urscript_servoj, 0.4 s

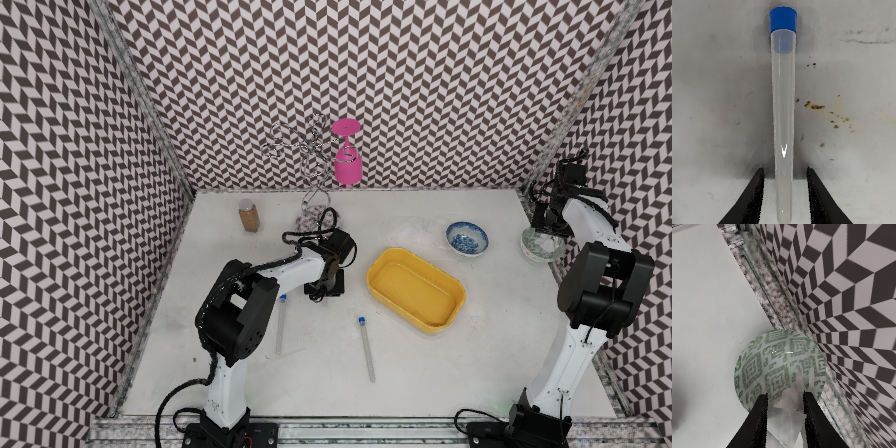R joints -18 122 106 -49 13 4, 476 -502 118, 32 -36 -88, -46 -87 18, 30. L joints -33 113 75 -40 -8 -33, 352 108 15, 24 1 -97, 2 -100 0, 36. Camera -111 68 878, 63 1 -78, 0 -100 -1
servoj([-0.3183, 2.1278, 1.8505, -0.8470, 0.2298, 0.0713]) # right
rq_move(173) # right
servoj([-0.5694, 1.9734, 1.3157, -0.7009, -0.1471, -0.5728]) # left
rq_move(158) # left

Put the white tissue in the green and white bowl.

servoj([-0.3420, 2.2138, 1.7858, -0.6745, 0.2053, 0.0259]) # right
rq_move(255) # right
servoj([-0.5676, 1.9816, 1.3040, -0.6748, -0.1534, -0.5693]) # left
rq_move(161) # left
